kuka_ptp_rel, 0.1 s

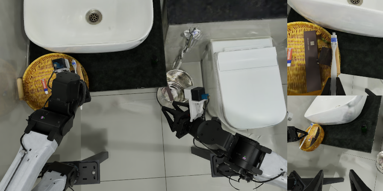R joints 58 56 32 -5 12 43, 204 -49 173, 62 61 -48, 36 -78 -52, 45. L joints -19 68 44 -31 -15 -25, 304 253 127, 61 7 -79, 16 -99 4, 10. Camera 127 37 837, 18 -1 -98, -5 -100 0

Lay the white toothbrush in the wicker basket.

R: GRIP(45.7)
L: PTP_REL {A1 3.66, A2 0.45, A3 0.74, A4 -0.81, A5 1.76, A6 2.40}
L: GRIP(4.4)
